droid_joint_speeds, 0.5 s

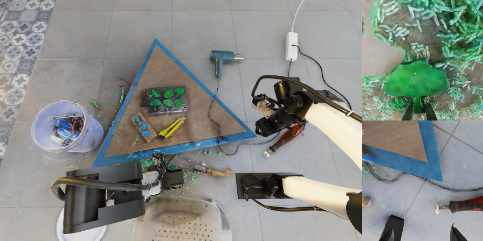R joints 2 82 50 -59 0 -24, 219 -302 144, -1 0 -100, 44 -90 -1, 51. L joints -81 112 27 -7 4 -81, 16 122 -32, -7 3 -100, -1 -100 -3, 10. Camera 53 28 755, 31 -1 -95, -1 -100 0

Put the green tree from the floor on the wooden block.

[0.00, 0.00, 0.00, 0.00, 0.00, 0.00, 0.44, 0.03, -0.32, 0.03, -0.40, 0.00, 0.05, 1.00]
